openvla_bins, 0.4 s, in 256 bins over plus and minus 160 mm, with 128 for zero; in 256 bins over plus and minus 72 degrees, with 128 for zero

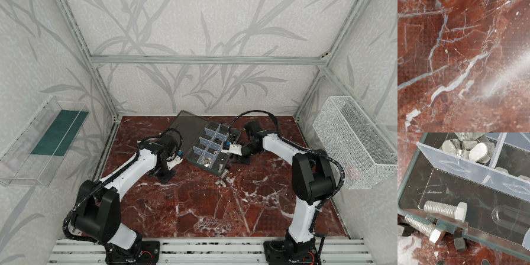R 162 134 937, -53 48 70, 12 -78 62, 26. L -152 197 845, -1 54 84, 73 58 -36, 37. Camera 886, 0 -63 -77

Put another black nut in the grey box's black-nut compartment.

127 128 128 128 128 128 69 128 128 128 128 128 128 103
